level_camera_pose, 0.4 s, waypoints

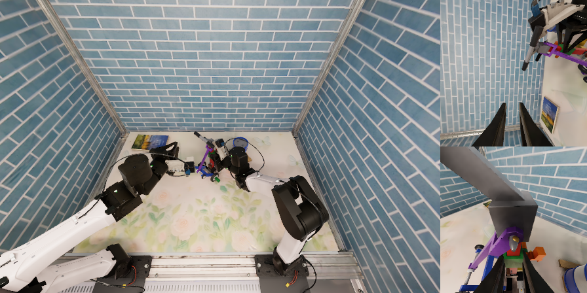R -28 641 486, -67 29 69, 72 3 69, 26. L -160 468 387, 33 13 93, 5 99 -16, 21. Camera 801, 1 77 64, 100 -1 0
R493660371433529569572503569026 L460617347533513593505599484021

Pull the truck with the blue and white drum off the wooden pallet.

R503658379454526585588500548000 L457613348531514594504599484020
